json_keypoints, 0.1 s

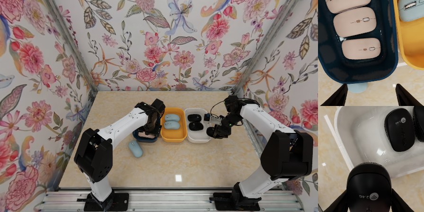R 316 -267 115, 1 24 -97, 93 -36 -8, 59. L 313 110 121, 16 2 -99, -26 -96 -7, 74. Camera -53 62 793, 64 -1 -77, 0 -100 0
{"right": {"points": [314.3, -295.7, 230.9, 279.5, -252.3, 117.6, 352.5, -280.8, 111.5]}, "left": {"points": [293.4, 107.0, 239.2, 300.9, 64.7, 117.8, 325.4, 154.8, 124.0]}}

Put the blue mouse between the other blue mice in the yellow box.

{"right": {"points": [340.4, -247.6, 232.2, 311.8, -214.8, 118.8, 349.4, -219.5, 114.4]}, "left": {"points": [262.4, 144.6, 245.7, 298.4, 106.3, 128.0, 280.5, 198.6, 130.1]}}
